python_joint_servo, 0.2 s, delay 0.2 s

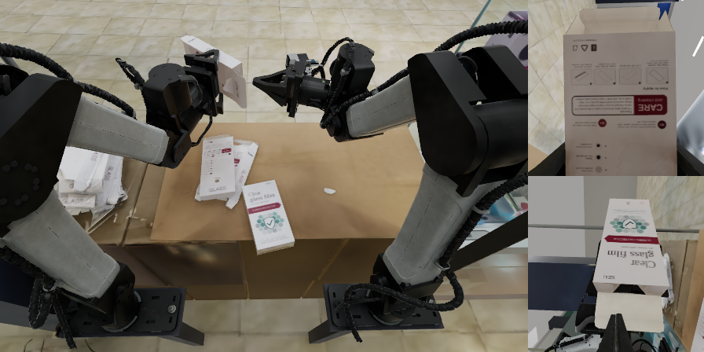R joints 11 105 50 58 -63 93, 391 -12 221, 27 96 3, 1 2 -100, 0. L joints -20 97 40 56 -1 -90, 450 83 205, 95 -32 -2, 2 -1 100, 82. Camera -85 -5 555, 58 -3 -82, -2 -100 2
right.servo_j([0.196, 1.827, 0.879, 1.011, -1.107, 1.618])
right.gripper.move(0.000)
left.servo_j([-0.341, 1.690, 0.695, 0.976, -0.022, -1.572])
left.gripper.move(0.082)

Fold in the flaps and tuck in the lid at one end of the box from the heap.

right.servo_j([0.246, 1.846, 0.877, 0.996, -1.103, 1.604])
right.gripper.move(0.001)
left.servo_j([-0.282, 1.688, 0.697, 0.971, -0.011, -1.572])
left.gripper.move(0.079)
